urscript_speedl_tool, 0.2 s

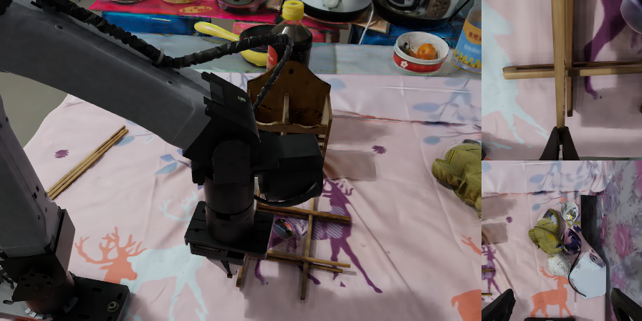R 447 257 439, 8 90 43, 98 0 -18, 93. L -11 506 320, 1 100 -2, 97 -1 -23, 6. Camera 554, 0 69 72, 100 0 0

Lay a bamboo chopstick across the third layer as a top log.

speedl(in_tool([0.000, 0.000, 0.000, 0.00, 0.00, 0.00]), a=5) # right
rq_move(0) # right
speedl(in_tool([0.008, 0.005, 0.048, 0.02, 0.01, 0.01]), a=5) # left
rq_move(255) # left
